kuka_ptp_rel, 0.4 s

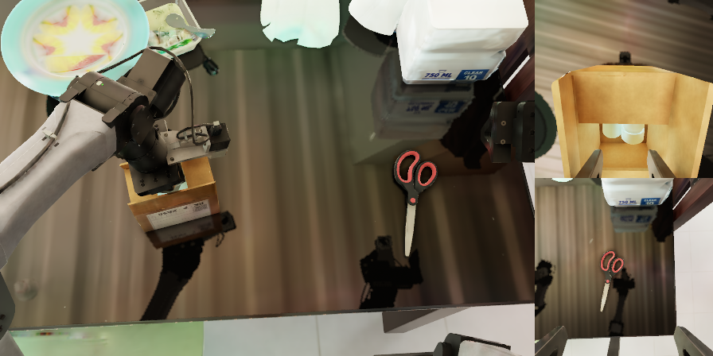R joints -14 77 99 -85 -5 -11, 273 -359 303, 45 -1 -89, -4 -100 0, 91. L joints -30 106 89 -65 8 45, 316 106 111, 4 -17 -98, -97 -24 0, 37. Camera -4 -4 858, 38 -5 -92, -6 -100 4

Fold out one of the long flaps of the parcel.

R: GRIP(92.0)
L: PTP_REL {A1 0.13, A2 0.39, A3 0.60, A4 -0.18, A5 -0.02, A6 0.22}
L: GRIP(72.0)
